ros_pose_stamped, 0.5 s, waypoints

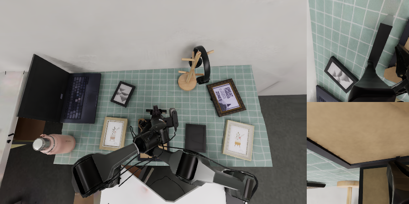R 280 81 30, 60 -26 -76, 37 93 -3, 0. L 288 67 148, 46 15 -87, -87 -13 -48, 48. Camera 153 8 893, 27 10 -96, 4 -100 -9
right_pose: {position: {x: 0.2801, y: 0.0806, z: 0.0304}, orientation: {x: 0.172, y: 0.921, z: -0.077, w: 0.340}}
right_gripper: {position: 0.0000}
left_pose: {position: {x: 0.2882, y: 0.0669, z: 0.1482}, orientation: {x: -0.739, y: 0.625, z: -0.131, w: 0.214}}
left_gripper: {position: 0.0482}

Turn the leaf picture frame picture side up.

right_pose: {position: {x: 0.2573, y: 0.0903, z: 0.0446}, orientation: {x: 0.165, y: 0.923, z: -0.067, w: 0.342}}
left_pose: {position: {x: 0.2923, y: 0.0616, z: 0.1369}, orientation: {x: -0.736, y: 0.621, z: -0.154, w: 0.223}}
left_gripper: {position: 0.0475}
